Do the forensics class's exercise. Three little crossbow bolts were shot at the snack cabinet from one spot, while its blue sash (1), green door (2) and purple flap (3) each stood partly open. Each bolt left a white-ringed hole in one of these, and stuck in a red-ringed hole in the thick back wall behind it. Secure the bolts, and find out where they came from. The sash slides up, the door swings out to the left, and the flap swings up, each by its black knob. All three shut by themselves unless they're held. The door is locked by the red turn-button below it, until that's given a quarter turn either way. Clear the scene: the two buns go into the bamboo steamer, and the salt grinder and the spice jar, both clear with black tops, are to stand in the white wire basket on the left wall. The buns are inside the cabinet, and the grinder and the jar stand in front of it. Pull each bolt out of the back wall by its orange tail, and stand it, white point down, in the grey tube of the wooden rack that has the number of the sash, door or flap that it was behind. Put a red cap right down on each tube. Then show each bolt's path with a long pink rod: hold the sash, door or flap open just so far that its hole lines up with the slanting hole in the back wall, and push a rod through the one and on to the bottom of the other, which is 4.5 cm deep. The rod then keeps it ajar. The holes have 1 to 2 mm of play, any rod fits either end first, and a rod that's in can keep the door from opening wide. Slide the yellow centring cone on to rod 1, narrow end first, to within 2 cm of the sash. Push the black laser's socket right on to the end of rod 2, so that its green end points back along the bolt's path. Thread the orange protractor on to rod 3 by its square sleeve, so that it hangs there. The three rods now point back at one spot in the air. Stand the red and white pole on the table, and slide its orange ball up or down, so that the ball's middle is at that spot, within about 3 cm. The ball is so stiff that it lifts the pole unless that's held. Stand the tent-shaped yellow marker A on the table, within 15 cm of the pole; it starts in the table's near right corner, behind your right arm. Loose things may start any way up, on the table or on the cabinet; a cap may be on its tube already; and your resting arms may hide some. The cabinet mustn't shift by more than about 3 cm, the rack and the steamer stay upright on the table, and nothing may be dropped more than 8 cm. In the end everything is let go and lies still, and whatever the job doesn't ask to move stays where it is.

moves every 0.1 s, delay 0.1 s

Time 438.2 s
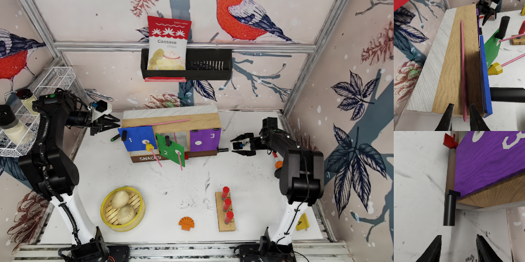C551 R545692388427561531488443581041 L426651385583548528520521404018

R491503483490496509500
R491503483490496510500
R491503483490496510500
R491503483490496510500
R492503484490497508500
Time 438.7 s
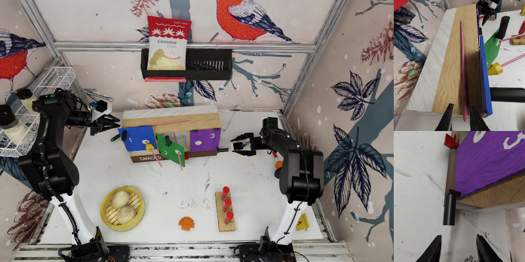C551 R545693387426560530487443581041 L426651385583548528520521404018

R493500487492498507500
R494498491494498505500
R496497494496499503500
R498499497
R500501498
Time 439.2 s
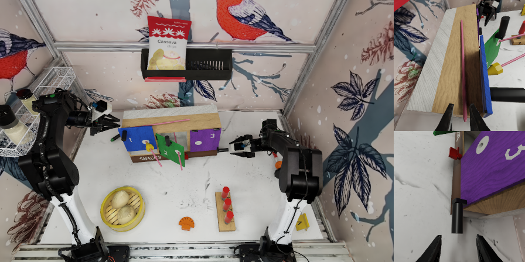C551 R543693384421557524489448585041 L426651385583548528520521404018

hold
hold
hold
hold
L503507501
L505512502
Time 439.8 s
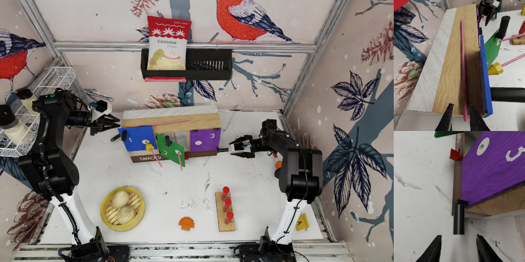C551 R543693384421556523489449586041 L426651385583548528519522404018

L506514501
L506512500
L508507499
L509505498
L509502497
